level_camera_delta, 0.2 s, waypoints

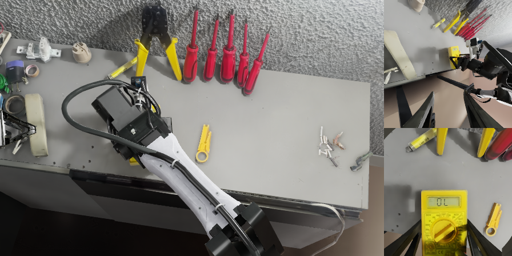R -100 966 326, -2 92 38, 100 -1 8, 73. L -312 829 281, 70 67 24, 70 -71 -7, 50. Camera 1023, 0 94 33, 100 0 0

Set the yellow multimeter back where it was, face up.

R501495502502501500459 L500500500500500500501
